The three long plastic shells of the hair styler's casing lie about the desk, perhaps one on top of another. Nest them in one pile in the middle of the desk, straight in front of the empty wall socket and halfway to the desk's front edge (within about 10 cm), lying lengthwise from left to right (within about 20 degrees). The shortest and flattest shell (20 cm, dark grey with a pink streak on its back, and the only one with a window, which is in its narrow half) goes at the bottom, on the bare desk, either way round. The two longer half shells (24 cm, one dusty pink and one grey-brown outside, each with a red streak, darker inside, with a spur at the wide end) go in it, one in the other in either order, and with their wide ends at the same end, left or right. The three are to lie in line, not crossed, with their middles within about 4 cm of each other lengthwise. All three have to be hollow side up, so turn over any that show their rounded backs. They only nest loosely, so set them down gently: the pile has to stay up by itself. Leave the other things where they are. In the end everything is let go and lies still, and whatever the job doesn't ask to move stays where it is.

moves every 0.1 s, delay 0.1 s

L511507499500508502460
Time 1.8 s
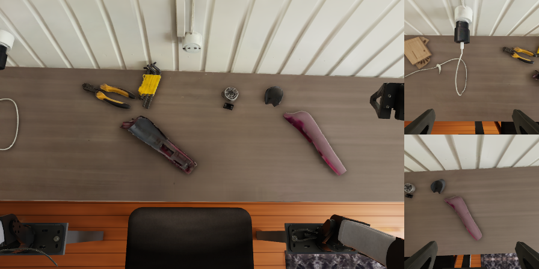C571 R609642318500587550600499500092 L388644321502588548600495505092

L522513498500516503460
L537521497501527506463
L545520497505534508483
L550519497507539508491
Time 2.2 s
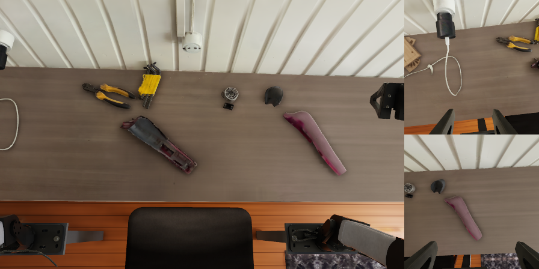C571 R609642318500587550600499500092 L396651319508590542599497488041

L551519499508540508500
L551520501508540507500
L552521501508541507500
L552521501508541506500
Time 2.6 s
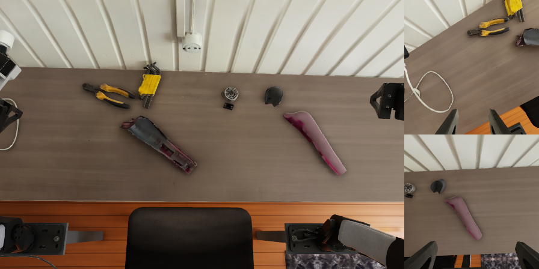C571 R609642318500587550600499500092 L413661315517591538586505449037

L552520501508541506500
L553521501508541506500
L554524502506542506500
L554528502505542506500
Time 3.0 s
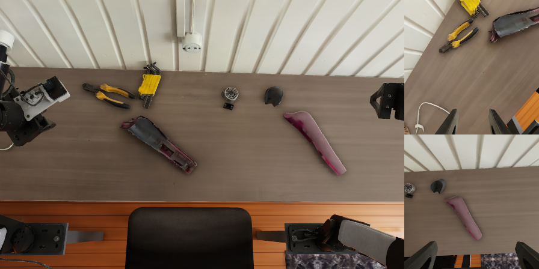C571 R609642318500587550600499500092 L428670312525591532557513419037

L554529501504542506500
L555529499504542505500
L555528498504542505500
L555529497503542505500
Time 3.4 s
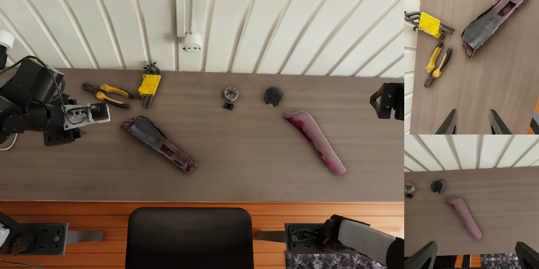C571 R609642318500587550600499500092 L442680311529593521517516403037

L555528497503542505500
L553523498503540504500
L551516500504538502500
L543510500504532501500
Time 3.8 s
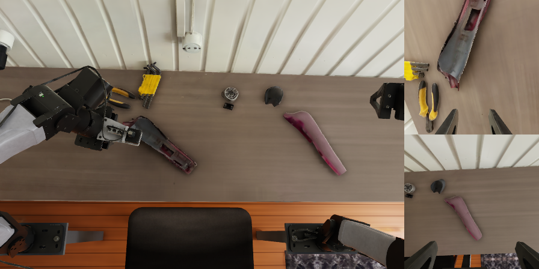C571 R609642318500587550600499500092 L456692309526596508476515404037

L536508499503527500500
L523503499501518499500
L514499499500511499500
L508496499500506498500
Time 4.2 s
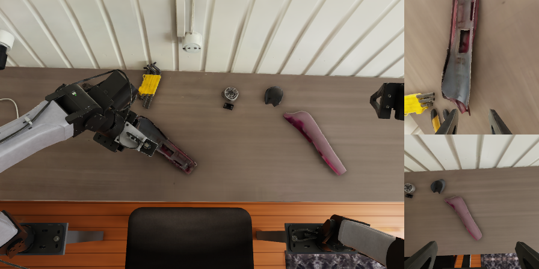C571 R609642318500587550600499500092 L463696309525597504453516413037

L507496499499504498500
L506497498499503498500
L506497498499503498500
L505497498
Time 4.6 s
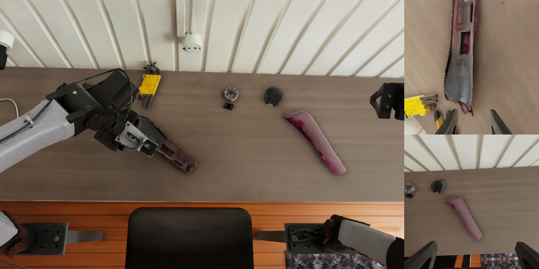C571 R609642318500587550600499500092 L464696309526596504451517414037

L504498498
L502500498
L500501498
L499501498
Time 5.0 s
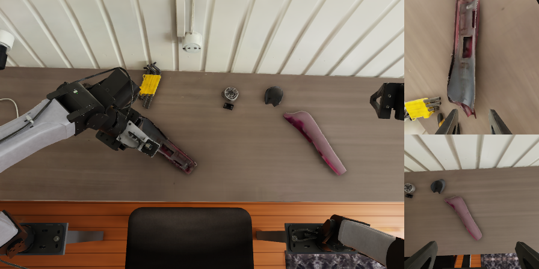C571 R609642318500587550600499500092 L466695309528596504450518415037

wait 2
L503513500
L506524501
L508532500
L504529500
L504524501
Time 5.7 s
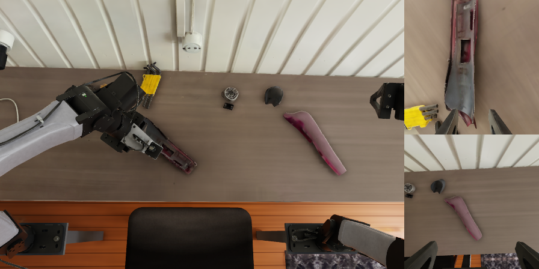C571 R609642318500587550600499500092 L467700309527596502448517416037

L504520502501497500500
L503521501501497500500
L501522500501497501500
L500520501501497501500
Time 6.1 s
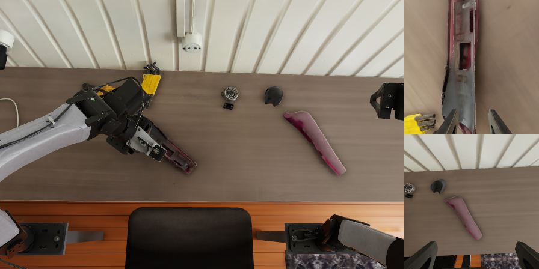C571 R609642318500587550600499500092 L469705309528596502448517417037

L500517502501497501500
L499517502501497502500
L498517501501497502500
L497517501500497502500
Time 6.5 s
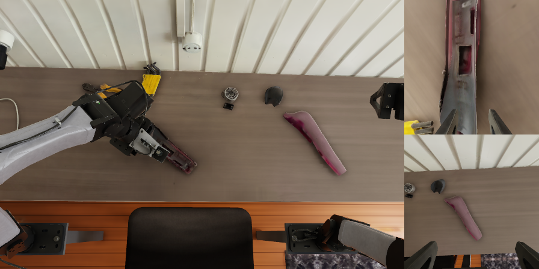C571 R609642318500587550600499500092 L471708309529596503448518417037

L496514501501496502500
L495511501501496502500
L494510501501497502500
L494509501500497502500
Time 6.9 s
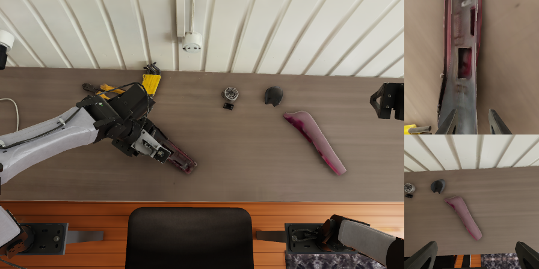C571 R609642318500587550600499500092 L472710309529596503448518417037

L493509501500497503500
L493509500500497503500
L493508500500497503500
L495506501501498502500
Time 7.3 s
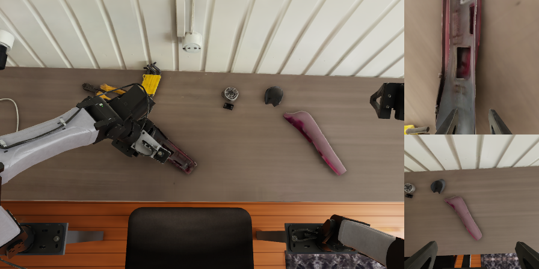C571 R609642318500587550600499500092 L471711309528596503449518416037

L498502502
hold
hold
hold
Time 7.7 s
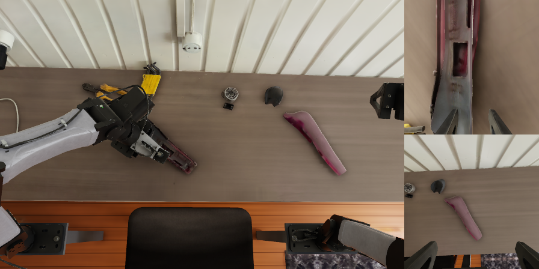C571 R609642318500587550600499500092 L470712309527596504450518415037

hold
hold
R499514498499496499482 L501499500500500500490
R497529495498492499482 L501499501500500500490
R495548491497486498490 L501499501500500500468
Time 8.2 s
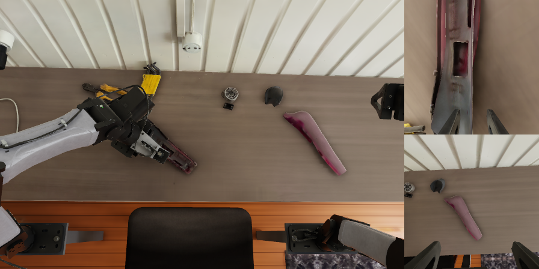C571 R609645318500588548600500501080 L470712309527596504450518415030

R493553491499481497500 L501499501500500500473
R493554493501477496500 L499487501500500500491
R493553496502475496500 L498474501
R494554498503475496500 L507459504502495499500
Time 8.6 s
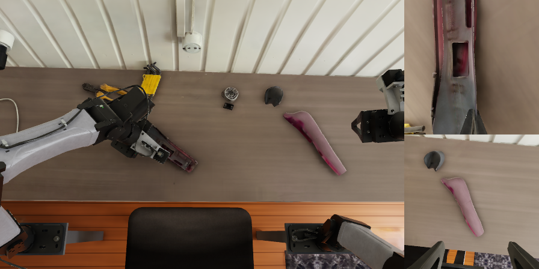C571 R608666312493592538599500517075 L470712309526596504450517415001

R494555498503475496500 L516446507503490498500
R494551499503476496500 L535456511506481496500
R494547500504477496500 L550472512508474496500
R496536503505480497500 L558492514508468496500
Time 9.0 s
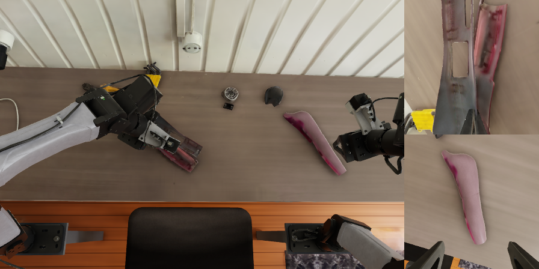C571 R606686308487594531593500538075 L479699314530595513459525412001

R496530503504483498500 L561504520507464497500
R498515505504488499500 L555510524509464496500
R498507505503492499500 L552508528511465494500
R499502504502495500500 L531514521509474495500
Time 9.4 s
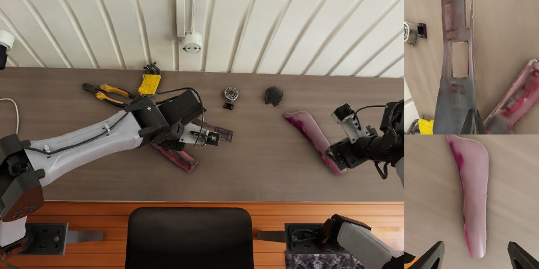C571 R606695308486594531586497550075 L500704317525593526485531406001

R498502501501497501500 L517519517507483496500
R497502499 L505518512505490497500
R497503498 L503516511504494497500
R497503498 L503511508503496497500
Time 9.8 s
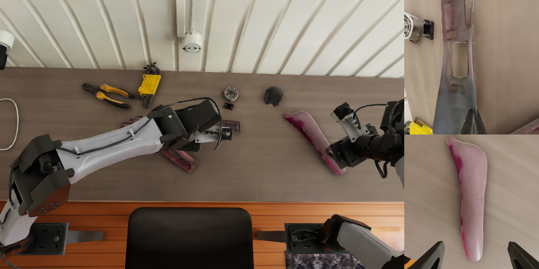C571 R606695310485594532585495552075 L506711320521592534500535406001

R498502498 L503506507503497498500
L503501507503498498500
L503500507503498498500
L502500506503499498500
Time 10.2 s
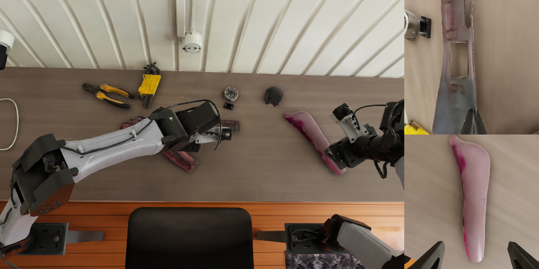C571 R606695309484593532585496553075 L507713320521591535502535406001

L502501506503499499500
L501501505
L501499504
L500500503
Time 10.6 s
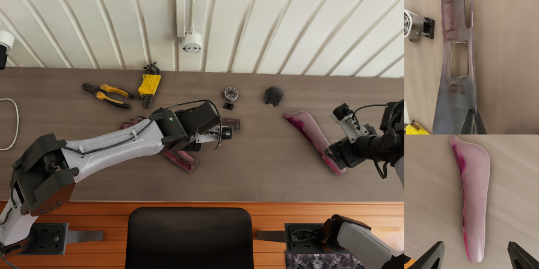C571 R606695309484593532585496553075 L507713321522590537503537407001

L500500502
hold
hold
hold
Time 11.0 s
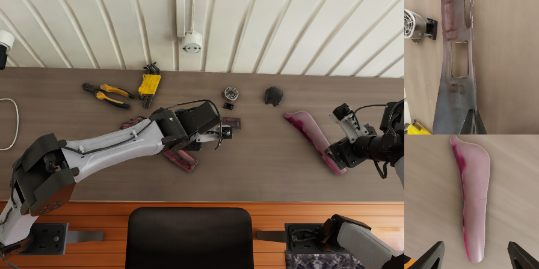C571 R606695309484593532585496553075 L507713322522590538504538408001

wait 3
L500503500498501500500
L500507500497503501500
L500509500495504501500
L501510501494504501500
L501505501495504500500
L503502501495505499500
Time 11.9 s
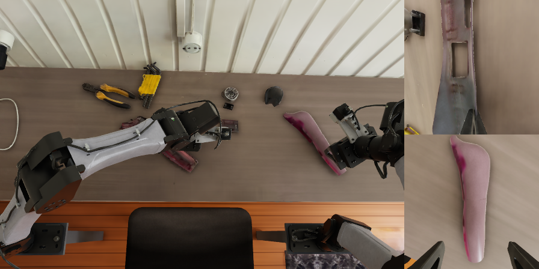C571 R606695309484593532585496553075 L506717322520591535502535407001

L503500499495505499500
L504500499495505500500
L503500498495504500500
L501500497496504500500
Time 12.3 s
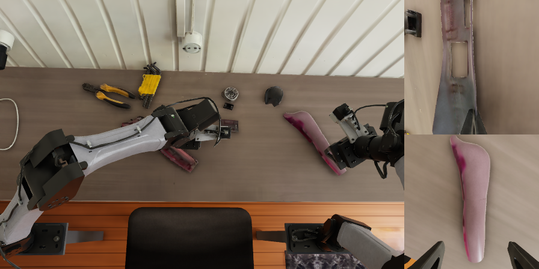C571 R606695309484593532585496553075 L507718323521592533500534406001

L499499496496503501500
L499499495496503501500
L499499495496503501500
L498500496496502501500
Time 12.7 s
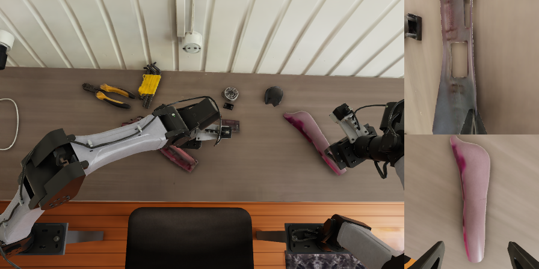C571 R606695309484593532585496553075 L507718323522592532499533406001

L498500497497502501500
L499500498
hold
hold
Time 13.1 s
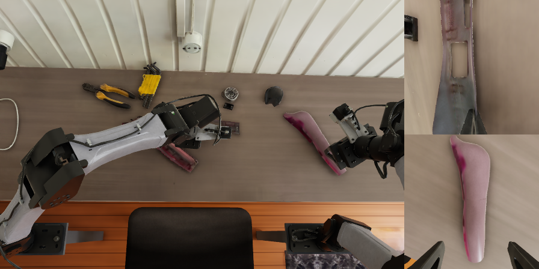C571 R606695309484593532585496553075 L507718322522593529497530405001

hold
hold
L500500500501499500522
L500500500501500500522
L500500500501500500516
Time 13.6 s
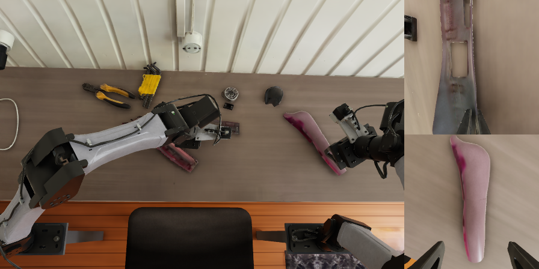C571 R606695309484593532585496553075 L507718322522593528497530405014

hold
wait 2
L497486497
L494473493
R499508502 L487460493502502498538
